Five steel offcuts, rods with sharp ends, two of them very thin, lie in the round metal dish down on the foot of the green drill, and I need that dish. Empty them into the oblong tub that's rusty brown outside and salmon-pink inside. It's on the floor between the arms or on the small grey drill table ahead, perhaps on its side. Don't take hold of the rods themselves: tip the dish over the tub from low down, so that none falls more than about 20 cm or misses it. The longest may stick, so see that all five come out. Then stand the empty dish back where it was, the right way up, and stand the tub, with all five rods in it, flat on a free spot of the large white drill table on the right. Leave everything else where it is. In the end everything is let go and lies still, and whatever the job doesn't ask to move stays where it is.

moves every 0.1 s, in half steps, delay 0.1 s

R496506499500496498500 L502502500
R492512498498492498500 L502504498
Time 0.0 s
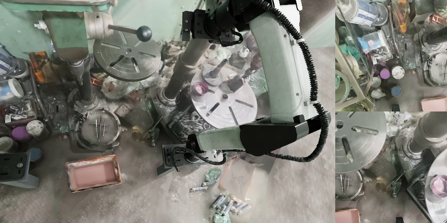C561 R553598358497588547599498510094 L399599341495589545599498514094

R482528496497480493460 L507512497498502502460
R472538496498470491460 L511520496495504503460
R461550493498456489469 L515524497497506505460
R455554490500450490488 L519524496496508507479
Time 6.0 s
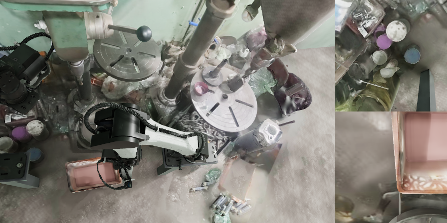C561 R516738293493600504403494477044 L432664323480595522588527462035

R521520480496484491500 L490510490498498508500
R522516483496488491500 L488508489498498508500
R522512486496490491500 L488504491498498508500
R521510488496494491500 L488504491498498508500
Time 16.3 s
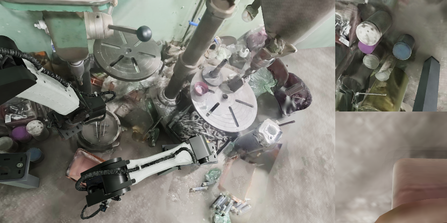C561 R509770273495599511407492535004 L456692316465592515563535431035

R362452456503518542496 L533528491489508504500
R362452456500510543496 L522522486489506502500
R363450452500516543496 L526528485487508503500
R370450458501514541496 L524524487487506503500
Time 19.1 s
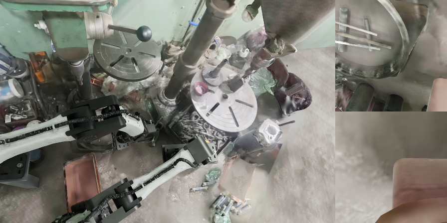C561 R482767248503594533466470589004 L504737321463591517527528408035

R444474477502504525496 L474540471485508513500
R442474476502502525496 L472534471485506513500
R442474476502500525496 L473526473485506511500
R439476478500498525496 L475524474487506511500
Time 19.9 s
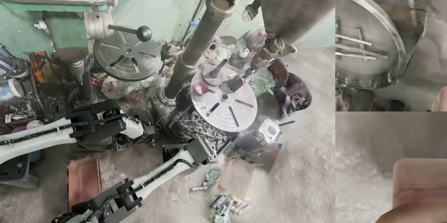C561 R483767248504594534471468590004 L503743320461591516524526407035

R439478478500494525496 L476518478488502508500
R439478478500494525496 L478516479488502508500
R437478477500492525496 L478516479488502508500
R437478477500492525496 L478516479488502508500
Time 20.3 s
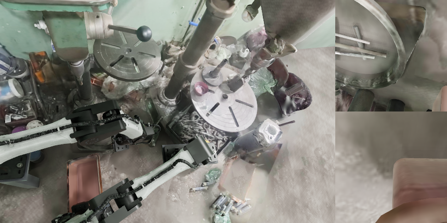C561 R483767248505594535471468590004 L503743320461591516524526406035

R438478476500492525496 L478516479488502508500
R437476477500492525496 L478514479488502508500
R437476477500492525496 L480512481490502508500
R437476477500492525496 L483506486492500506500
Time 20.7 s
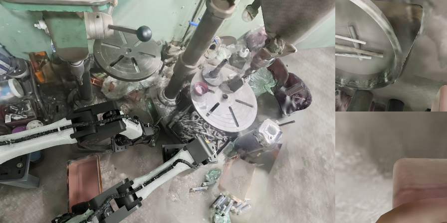C561 R483767248505594535471468590004 L501745319460591514523524406035

R437476477500492525496 L488502489495500505500
R437476477500492527496 L488500489495500505500
R437476477500492527496 L488500491495500505500
R437478477500492527496 L490500491495500505500
R432476474498492526496 L488500491495500505500
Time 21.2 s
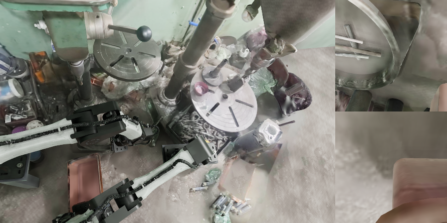C561 R484767248506593535471468590004 L501745319460591513523524406035

R431474472498492528496 L488500491495500505500
R431474472498492528496 L488500491495500505500
R431474472498492528496 L488500491495500505500
R431474472498492528496 L486500491497500505500
R431474472498492528496 L488500491497500505500
R433474472498492526496 L486500491497500505500
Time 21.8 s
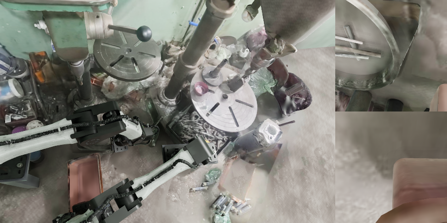C561 R483767248505593536471467590004 L501745319461591513523524406035

R438476476497494524496 L488500491497500505500
R446476477496496519496 L486500491497500505500
R448476478494496517496 L488500491495500505500
R452476479494496515496 L486500491497500505500
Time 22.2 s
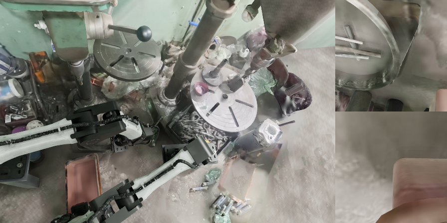C561 R481767248500593537471465589004 L501745319461591513523524406035

R454476479494496515496 L488500491497500505500
R454476479494498515496 L486500491497500505500
R454476477494498515496 L481510492495500505500
R454476479495496513496 L475520494495500505500
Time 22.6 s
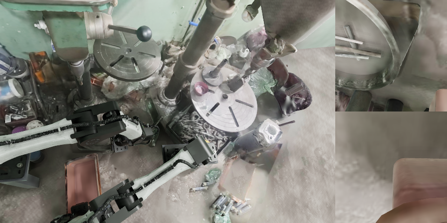C561 R481767248500593537471465589004 L501745319461591513523524406035

R454476477495496513496 L460546495494500507500
R454476477494496515496 L450570495494500507500
R454476479495498513496 L458562496497500505500
R457476480495498513496 L460564503
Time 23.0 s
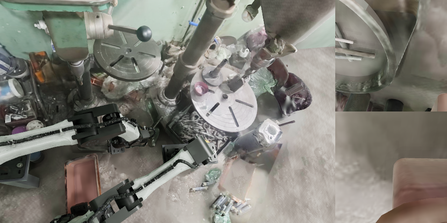C561 R481767247500593537471465589004 L496752317457590512521523405035

R455476480495496513496 L471564512500498500500
R459478480495496513496 L482552516
R459478480495496513496 L478550515
R459478482495498513496 L474544515
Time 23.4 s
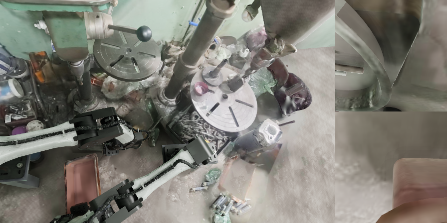C561 R481767247499593536471465589004 L491761317456589511521522405035

R455476480495498513496 L479544518
R456474478495496513496 L479544518504502499500
R454474479495496513496 L476540515
R455476480495496513496 L476532513503502503500
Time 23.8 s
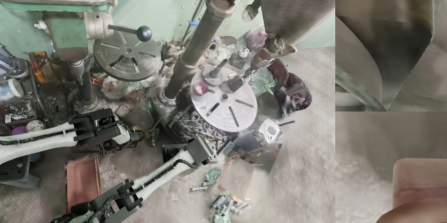C561 R481767248500593537471465589004 L488769318456589510521521405035

R455474480495498513496 L479526512
R455474480495498513496 L477522509
R455476480495496513496 L478516507
R456476478495496513496 L478514505501500504500
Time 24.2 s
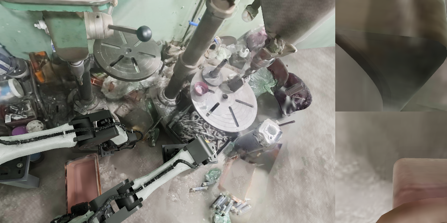C561 R481767248500593537471465589004 L486772318456589511520522405035

R454474479495496513496 L475516502
R454474479495498513496 L473516502
R456474478495498513496 L471516500499500506500
R456476478495498513496 L473512500499500506466
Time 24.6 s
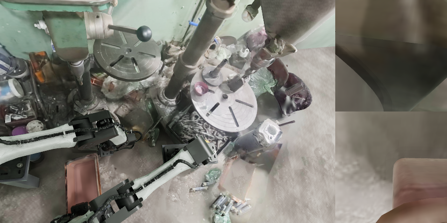C561 R481767248500593537471465589004 L486773319456589512520523405035

R455476480495496513496 L474512498499500506466
R455474480495496513496 L477510495499498504479
R455476480495496513496 L475512492499492504494
R455476480495498513496 L475514492497492503494
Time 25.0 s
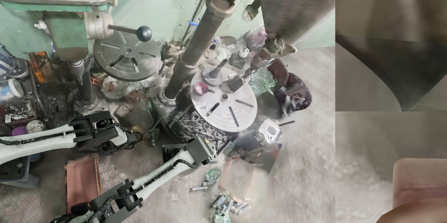C561 R481767247500593537471465589004 L486773319455588514516523404007

R455476480495498513496 L475514492498490502494
R455476480495496513496 L475514492498490502494
R455476480495496513496 L476514490500490502494
R455476480495496513496 L475514492500490502494
R455476480495498513496 L475514492500490502494
R455476480495498513496 L476514490500490502494
R456476478495498513496 L476514490500490502494
R457476480495498513496 L475514492500490502494
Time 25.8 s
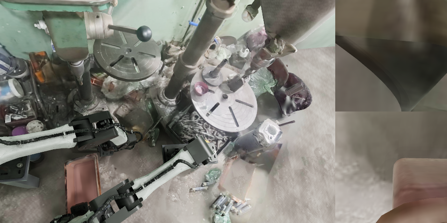C561 R481767247499593537471465589004 L486773319455588514515523404007

R459476480495498513496 L475514492500490502494
R461478481495498511496 L476514490500490502494
R461478481495498511496 L475514492500490502494
R463478481495498511496 L475514492500490502494
R463478481495498511496 L476514490500490502494
R463478481495498511496 L476514490500490502494
R463478481495498511496 L475514492500490502494
R463478481495498511496 L475514492500490502494
R465478482496498509496 L475514492500490502494
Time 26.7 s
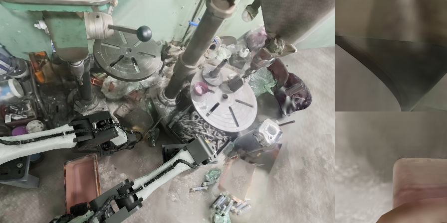C561 R479767247498593537472464589004 L486773319455588514515523404007

R467480482496498509496 L475514492500490502494
R474486486496498507496 L476514490500490502494
R483490492 L476514490500490502494
R487492493 L475514492500490502494
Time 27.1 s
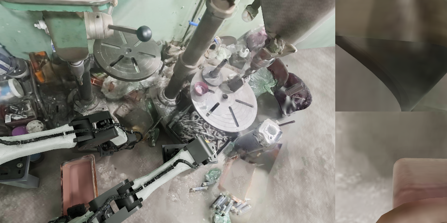C561 R477765246495593536472465589004 L486773319455588514515523404007

R489494493 L476514490500490502494
R493496496 L476514490500490502494
R494498499 L476514490500490502494
R495498497 L475514492500490502494
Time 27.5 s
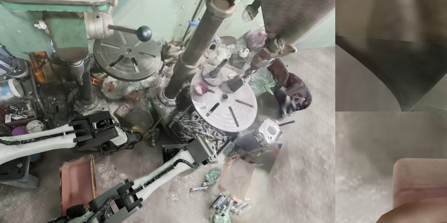C561 R476765245494593535473465589004 L486773319455588514515523404007

R497498497 L476514490500490502494
R494496499 L489488502503490503494
R494496499 L503464513509492504494
R492496500 L515442524513494505494
R492496500 L515442524513494505494
R487494501500496500496 L517414526512486509494
R481492504 L520386531514482511494
R476490507498496502496 L521358532512474511494
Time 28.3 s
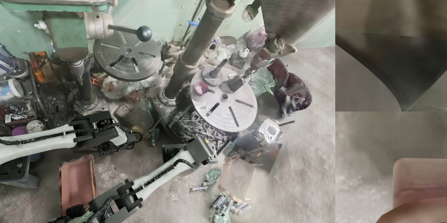C561 R475764244493594534472465589004 L485772318455588512518522404007

R485494511 L524364538516480512494
R494498517 L530350548518478512494
R494500517 L531372552522486511494
R490498518500500500496 L522356546520480513494
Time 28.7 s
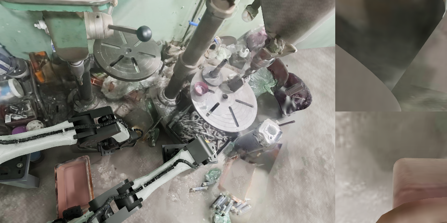C561 R473763244492594533470466589004 L487764317454588505528520406007

R484496517 L511342540517476514494
R486496515 L504354536517480516494
R485496513 L504364538516484518494
R480496514497502503496 L505360534517480516494
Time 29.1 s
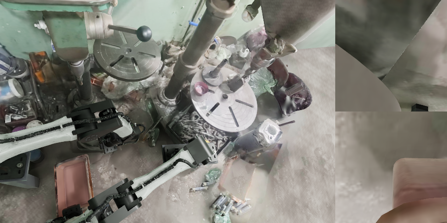C561 R473763245492594534469466589004 L488756317453588501536520409007

R478494515 L497344522514474518494
R480494514 L493350521514478518494
R480494514 L495346523514478520494
R478494517497502503496 L493344515512474517494
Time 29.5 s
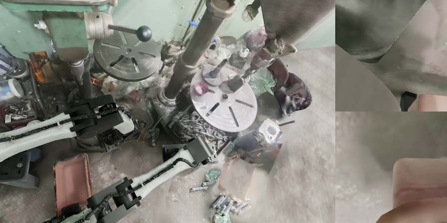C561 R471763246491594533470466589004 L488747316453588496545520413007

R475492521497504505496 L486334499511468517494
R477492519497504503496 L482350500508474520494
R473490518497504505496 L480352497508472520494
R470488522499504506496 L488360483505468513494
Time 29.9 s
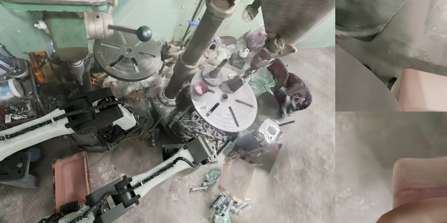C561 R470762248491594533471466590004 L489738314454588490555519419007

R467486527499504506496 L490354463500460508494
R471488528499504504496 L495364468501464506494
R473488537499506504496 L507370461498464500494
R477490540502506502496 L511376451495462495494
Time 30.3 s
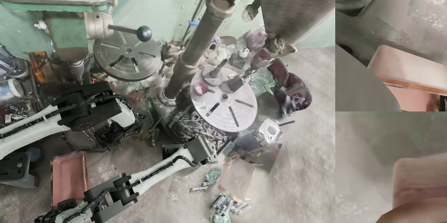C561 R466760251490594532474466590004 L489727308460589478569513429007

R480492534 L504388456494468499494
R477492536502506502496 L508388448491464496494
R477488538502506502496 L514392440488462491494
R476486544500506502496 L518384428483458484494
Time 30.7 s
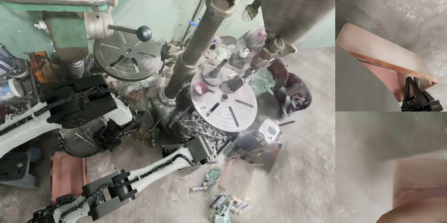C561 R465760255491594534476465591004 L491721302471590468579504439007

R474482550502508502496 L524380423482456481494
R472482549501508504496 L533382429481456475494
R473484547501508504496 L538388435480456471494
R478486544500506502496 L538392443479458466494
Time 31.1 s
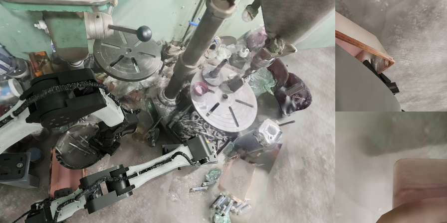C561 R462758262492593535480464591004 L494710291492590456589486456007

R480488543500506502496 L541394448478460462494
R484488542500506502496 L540394458477464458494
R487488540500506500496 L544392469478468452494
R490488533500506500496 L541394483480476446494
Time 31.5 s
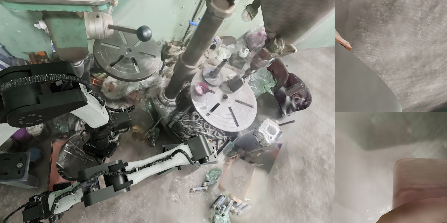C561 R460756268494593535483464592004 L495701284515586450590467471007

R494488527500508500496 L539394491481482440494
R501488523502508498496 L528396504482488436494
R506488520503508497496 L521398509483492432494
R509488516503508495496 L510400510484500429494
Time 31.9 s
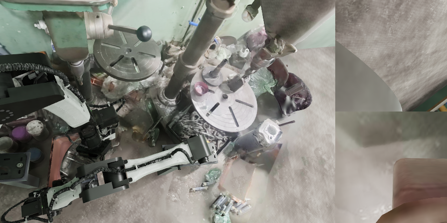C561 R459755269494593535484464592004 L495695284534578448584450480007

R509488516503510495496 L506402508486504429494
R509488514503510495496 L514408503488508436494
R501486513502510498496 L516412500489510440494
R498488510500508500496 L517416498488510444494
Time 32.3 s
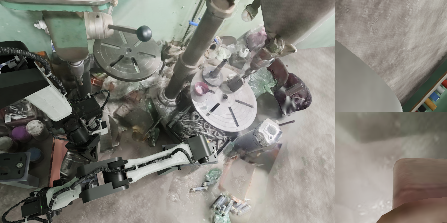C561 R461755270497593536484464592004 L490691286548569446575436485007

R494488509500508500496 L515418497487508448494
R494486507500508500496 L513422497488506452494
R494486507500508500496 L514424493487506456494
R496490507500508500496 L512426491487506458494
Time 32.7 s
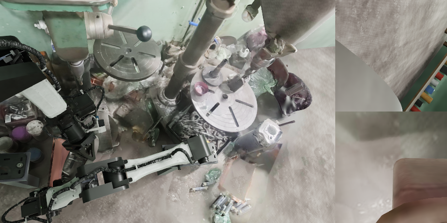C561 R461754270497593537485464592004 L487689287554562443567428485007

R496490507500508500496 L512428492487506458494
R496490507500508500496 L508428492485504460494
R496490507500508500496 L510432490484504463494
R498492508500508500496 L511434486485504466494
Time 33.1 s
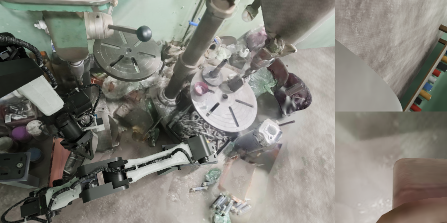C561 R461754270497593537485463592004 L486688288557559443563424484007

R499492506500508500496 L514436483484504470494
R499492506500506500496 L516438485484502470494
R498492508500506500496 L517438488484502472494
R498492508500506500496 L519438488484502472494
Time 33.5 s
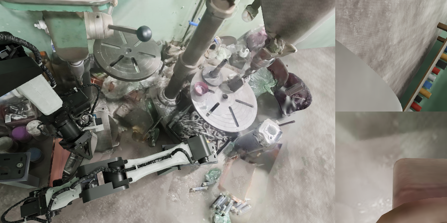C561 R461754270497593537485463592004 L485687287558558442561423484007

R497492505500506500496 L519438488484502472494
R498492508500506500496 L521438488484500472494
R498492508500506500496 L521438490484500472494
R497492505500506500496 L521438490486500472494
R498492508500506500496 L521438490486500472494
R498492508500506500496 L521438490486500472494
R496492507500506500496 L521438490486500472494
R498492508500506500496 L521438490486500472494
